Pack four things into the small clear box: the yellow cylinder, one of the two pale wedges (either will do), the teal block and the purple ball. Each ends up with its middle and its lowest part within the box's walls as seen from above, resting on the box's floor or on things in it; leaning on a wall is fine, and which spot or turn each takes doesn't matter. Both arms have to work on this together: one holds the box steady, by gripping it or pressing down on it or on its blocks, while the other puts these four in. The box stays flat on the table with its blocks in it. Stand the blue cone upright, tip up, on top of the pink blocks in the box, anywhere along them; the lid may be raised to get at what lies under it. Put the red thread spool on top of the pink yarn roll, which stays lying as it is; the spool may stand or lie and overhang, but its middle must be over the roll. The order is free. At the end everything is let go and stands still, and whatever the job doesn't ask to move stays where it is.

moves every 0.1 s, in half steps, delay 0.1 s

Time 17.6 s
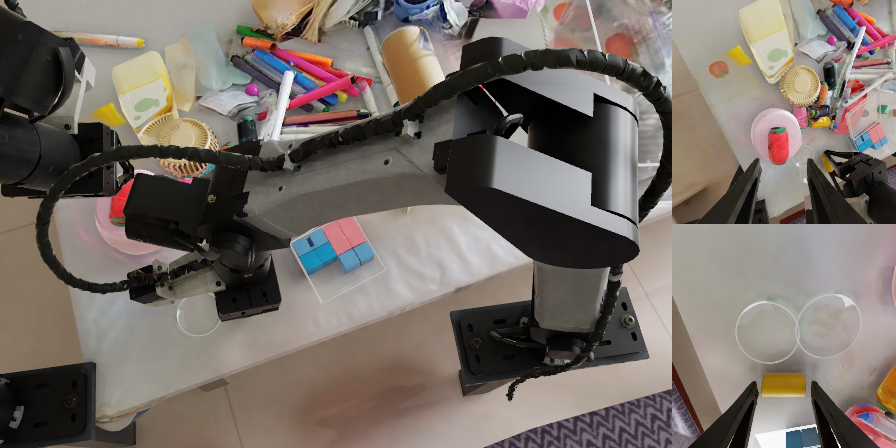C568 R478671293485599502480495598055 L445645318520591535598481494047

hold
hold
R502500500500500498495 L500500500500498500495
R502500500500500498495 L500500500500498500495
R502500500500500498494 L500500500500498500494
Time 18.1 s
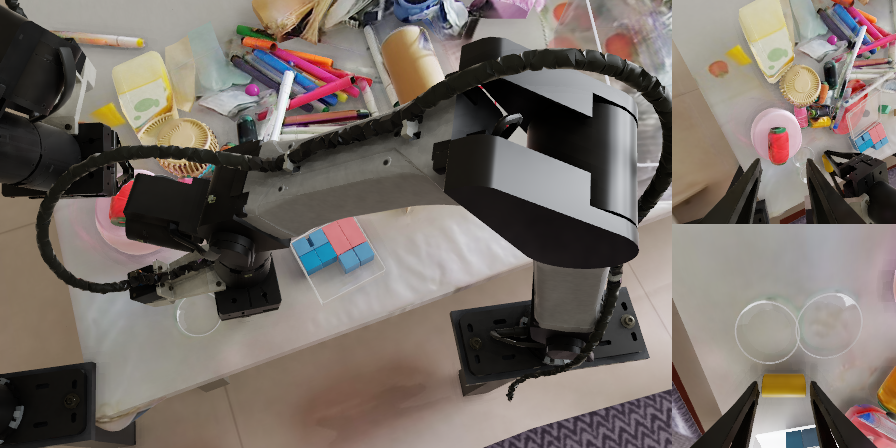C568 R478672293485599502481496598052 L445645318520592535598481494045

R500498500500500500494 L500500500500500500494
R500498500500500500494 L500500500500500500494
R500498500500500500494 L500500498500500500494
R500498500500500500494 L500500500500500500494
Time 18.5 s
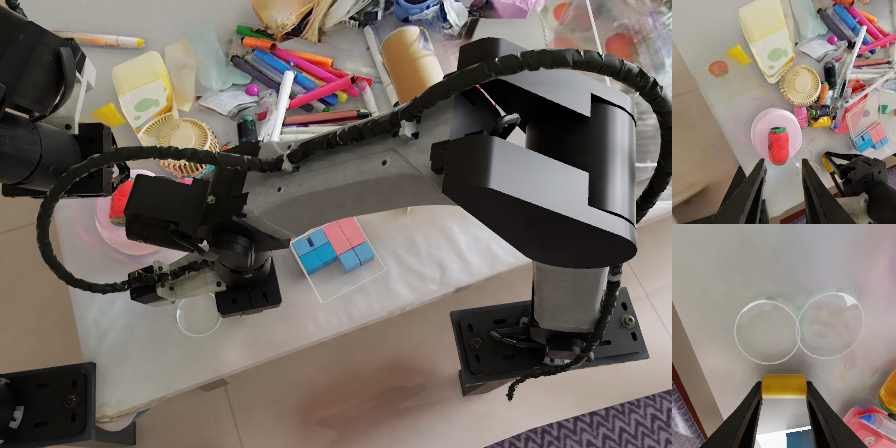C568 R478672293485599502481496598044 L445645318520592535598481494036

R500498500500500500494 L500500500500500500494
R500498500500500500494 L500500500500500500494
R500498500500500500494 L500500498500500500494
R500498500500500500494 L500500498500500500494
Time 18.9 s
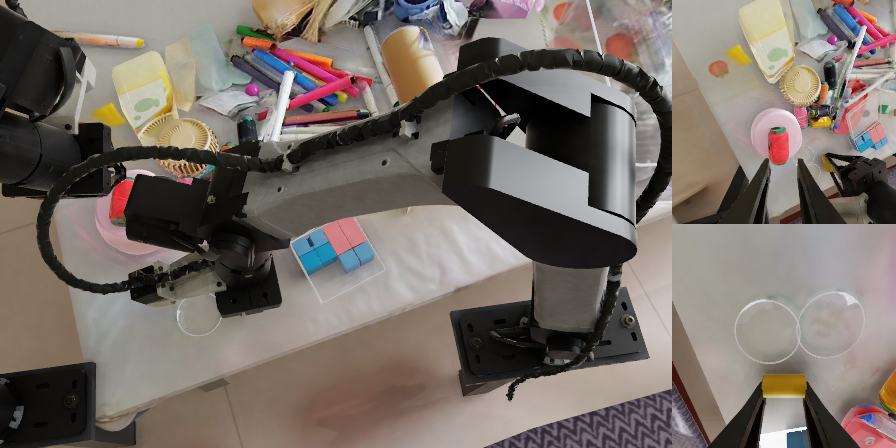C568 R478672293485599501481496598038 L445645318520592535598481494028

R498498500500500500495 L500500500500500500494
R498498500500500500507 L500500500500500500494
R498496500 L500500500500500500494
R498496500 L500500500500500500494
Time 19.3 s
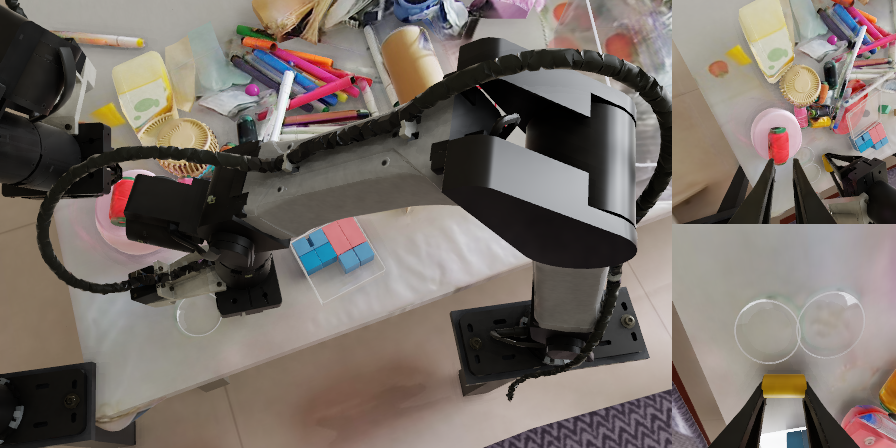C568 R478672293485599501481496598037 L445645318520592535598481494019

R498498500 L500500500500500500494
L500500500500500500495
R498498500 L500500500500500500495
R498498500 L500500500500500500495
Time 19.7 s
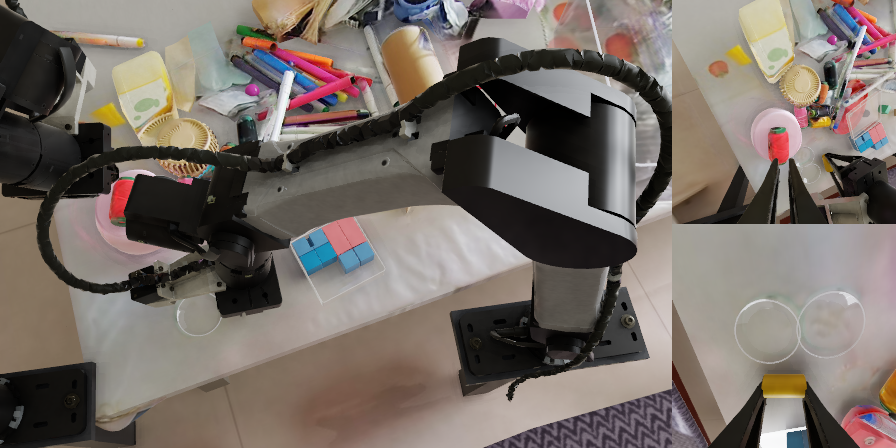C568 R478672293486599501481496598037 L445645318520592535598481494010

R496498501 L500500500500500500495
R496498501 L500500500500500500495
R496498501
hold
